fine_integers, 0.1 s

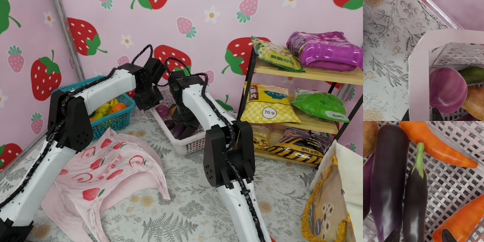R 516 -32 81, 45 -3 -89, -21 -97 -7, 42. L 584 148 95, 53 14 -83, 60 -76 26, 18. Camera -106 -143 615, 75 18 -63, 23 -97 0
51593,-3206,8124,-30168,3535,-7165,4238,58441,14815,9484,27458,10674,8817,1759

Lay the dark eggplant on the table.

52697,-2692,4760,-30100,3543,-6832,4218,58444,14813,9483,27458,10674,8818,1294
